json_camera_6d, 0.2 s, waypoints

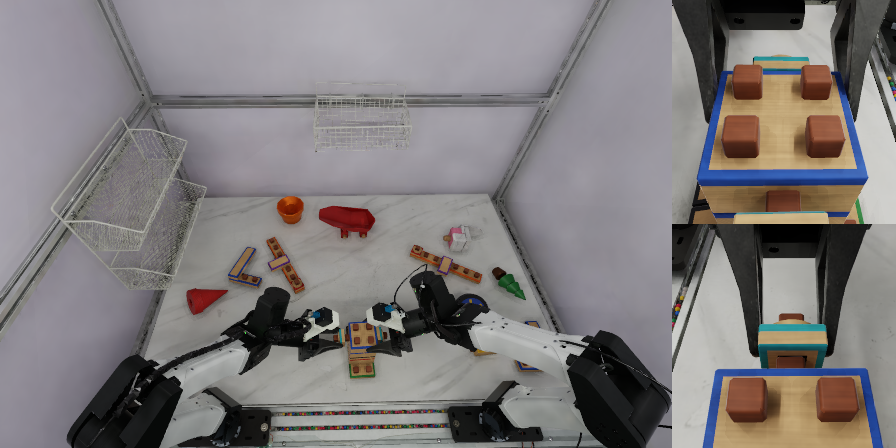R 80 265 772, -87 37 34, -7 -76 65, 63. L 4 272 774, 92 21 34, 7 75 -66, 31. Camera 878, 0 -65 -76
{"right": {"position": [0.080, 0.265, 0.772], "rotation": [-0.495, -0.537, -0.683, -0.067, -0.760, 0.647], "gripper": 0.063}, "left": {"position": [0.004, 0.272, 0.774], "rotation": [0.394, -0.625, -0.674, 0.069, 0.751, -0.656], "gripper": 0.031}}

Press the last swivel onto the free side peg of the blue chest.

{"right": {"position": [0.079, 0.265, 0.772], "rotation": [-0.493, -0.538, -0.684, -0.068, -0.760, 0.647], "gripper": 0.022}, "left": {"position": [0.006, 0.269, 0.769], "rotation": [0.384, -0.616, -0.688, 0.063, 0.761, -0.646], "gripper": 0.000}}
